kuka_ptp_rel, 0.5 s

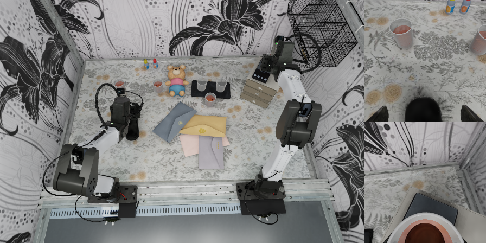R joints -10 111 93 -20 0 0, 547 -397 202, 77 -12 -62, -16 -99 0, 50. L joints -12 81 35 8 -13 -12, 376 264 112, 80 7 -59, 9 -100 0, 75. Camera -166 21 995, 46 -1 -89, -3 -100 0

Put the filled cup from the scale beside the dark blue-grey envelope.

R: PTP_REL {A1 13.46, A2 -5.81, A3 -11.92, A4 6.25, A5 0.95, A6 0.65}
R: GRIP(47.7)
L: GRIP(75.6)
